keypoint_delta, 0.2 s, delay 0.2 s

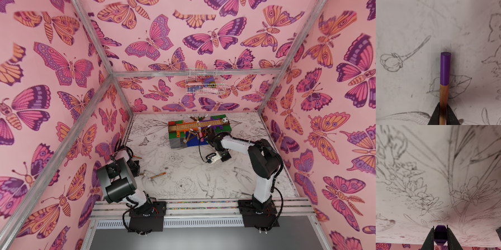R 246 854 419, 38 92 11, -32 1 95, 15. L -334 872 309, 7 100 -4, -13 5 99, 7. Camera 886, -1 77 64, 100 1 0

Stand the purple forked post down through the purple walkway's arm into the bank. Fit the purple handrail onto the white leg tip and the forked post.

R499476497493501518503500490 L501471500499499499497500512
